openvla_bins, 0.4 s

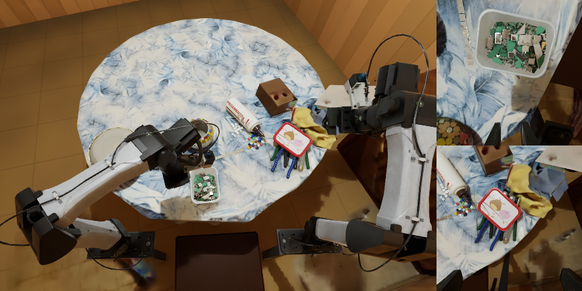R 341 -62 677, -6 0 100, 100 -2 6, 92. L -110 94 736, 13 41 90, 31 85 -43, 20. Camera 867, 2 -46 -89

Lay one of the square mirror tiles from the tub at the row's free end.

128 128 128 128 128 128 255 150 143 152 129 129 130 54
